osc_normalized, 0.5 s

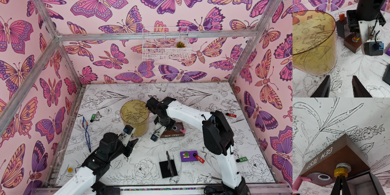R 328 -36 75, 14 -13 -98, 60 80 -2, 3. L 234 138 142, 66 -58 -47, -66 -75 0, 36. Camera -117 66 887, 64 0 -77, -2 -100 -2

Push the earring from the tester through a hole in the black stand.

[-0.129, -0.048, 0.262, 0.370, 0.206, -0.122, 1.00, -0.056, -0.247, 0.169, -0.155, -0.256, -0.242, 0.21]
